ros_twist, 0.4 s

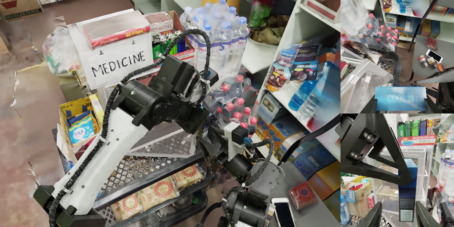R 218 -221 290, 91 39 12, 39 -92 -3, 47. L 259 -211 333, 25 -66 -70, -94 -35 0, 51. Camera -127 -4 855, 60 -20 -77, -30 -95 1

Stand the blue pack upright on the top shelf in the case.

right_twist: {linear: {x: 0.025, y: 0.007, z: -0.002}, angular: {x: 0.00, y: 0.00, z: 0.00}}
right_gripper: {position: 0.048}
left_twist: {linear: {x: 0.000, y: 0.000, z: 0.000}, angular: {x: 0.00, y: 0.00, z: 0.00}}
left_gripper: {position: 0.048}
